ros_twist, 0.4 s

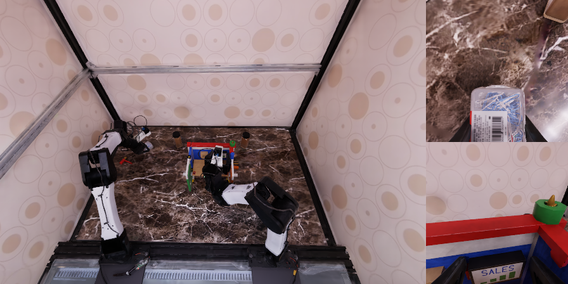R 394 -87 181, 98 -19 -9, -19 -98 -1, 70. L 534 351 48, 40 -36 -85, -66 -75 0, 49. Camera -121 -72 885, 64 2 -77, 2 -100 -1

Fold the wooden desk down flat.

right_twist: {linear: {x: 0.001, y: 0.001, z: 0.000}, angular: {x: -0.02, y: 0.01, z: 0.01}}
right_gripper: {position: 0.069}
left_twist: {linear: {x: 0.000, y: 0.000, z: 0.000}, angular: {x: 0.00, y: 0.00, z: 0.00}}
left_gripper: {position: 0.005}
